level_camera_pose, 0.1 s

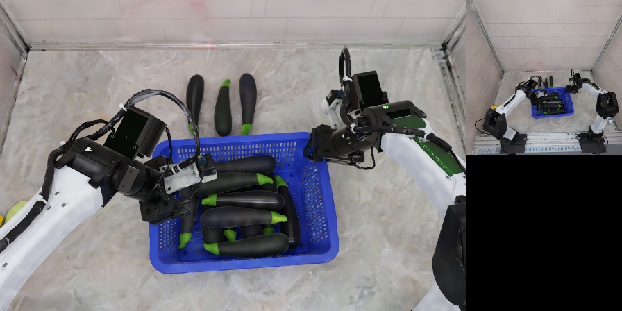R 177 782 379, -38 91 19, -93 -37 -5, 50. L -102 724 259, 42 90 9, -27 3 96, 58. Camera 883, 0 90 43, 100 0 0
R544695345462591519407463495050 L475681315542590509473503596058

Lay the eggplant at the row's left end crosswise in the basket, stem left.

R548687342463591518407463495049 L458678321549586515471500596062
